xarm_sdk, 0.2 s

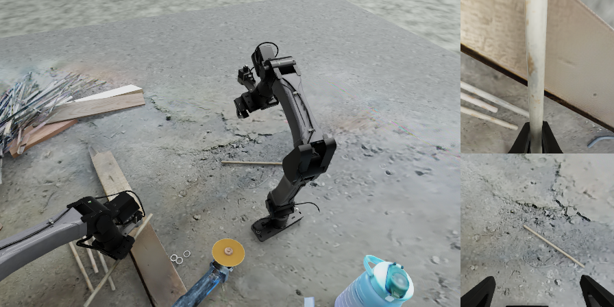R 275 -441 345, 49 1 -87, 2 -100 0, 92. L 134 113 105, -1 2 -100, -80 -59 0, 13. Camera -294 -22 902, 58 -34 -74, -51 -86 0
right.set_servo_cartesian([275.3, -441.2, 345.4, -180.0, -29.5, 1.0])
right.set_gripper_position(850)
left.set_servo_cartesian([134.1, 112.8, 105.3, -179.8, 1.6, -53.5])
left.set_gripper_position(116)

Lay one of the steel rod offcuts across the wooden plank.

left.set_servo_cartesian([109.5, 83.1, 124.6, -179.3, 1.4, -66.4])
left.set_gripper_position(0)
